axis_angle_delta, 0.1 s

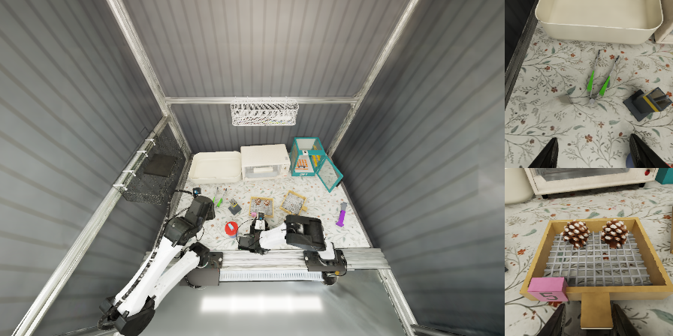R 197 10 28, 91 -8 -41, -10 -99 -3, 43. L 195 284 208, 70 12 -71, 17 -99 0, 60. Camera -115 49 882, 63 0 -77, -1 -100 -1

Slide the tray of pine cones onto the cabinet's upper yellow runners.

right position: 0.1 -0.4 -0.9; rotation: -0.94 0.34 -0.01 1.6; gripper: 4.2
left position: 0.0 0.0 0.0; gripper: 6.0
